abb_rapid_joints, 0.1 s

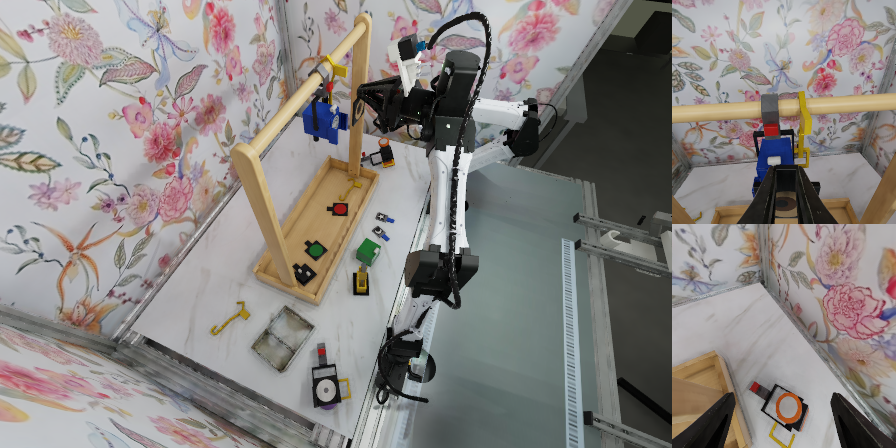R joints 2 51 48 -36 30 17, 275 -379 244, 69 -48 -55, -53 -85 7, 81. L joints -74 102 127 -29 -70 -1, 256 -40 538, 100 -7 -1, -7 -100 -4, 18. Camera 92 508 883, 22 -52 -83, -92 -38 -1
T_ROB_R: MoveAbsJ [2.0,51.0,48.0,-36.5,30.2,17.5], vmax, fine, tool0;
T_ROB_R: g_MoveTo 81.5;
T_ROB_L: MoveAbsJ [-74.2,102.2,127.2,-28.8,-70.4,-1.5], vmax, fine, tool0;
T_ROB_L: g_MoveTo 17.5;

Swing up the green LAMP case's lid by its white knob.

T_ROB_R: MoveAbsJ [8.6,50.9,50.5,-50.3,28.7,24.7], vmax, fine, tool0;
T_ROB_R: g_MoveTo 75.9;
T_ROB_L: MoveAbsJ [-76.4,97.4,123.8,-32.2,-74.6,-5.7], vmax, fine, tool0;
T_ROB_L: g_MoveTo 11.3;
